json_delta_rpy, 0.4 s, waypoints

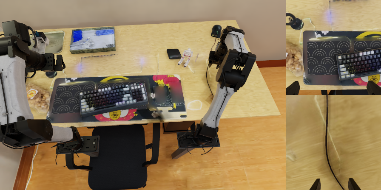R 406 -461 85, 2 -3 -100, -34 -94 2, 39. L 276 352 305, 43 0 -90, 0 -100 0, 95. Camera -165 -25 862, 46 -1 -89, -4 -100 -1

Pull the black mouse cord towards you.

{"right": {"position": {"x": 18.3, "y": 5.3, "z": -17.4}, "rotation": {"roll": 2.1, "pitch": 1.7, "yaw": 0.5}, "grip": 0.42}}
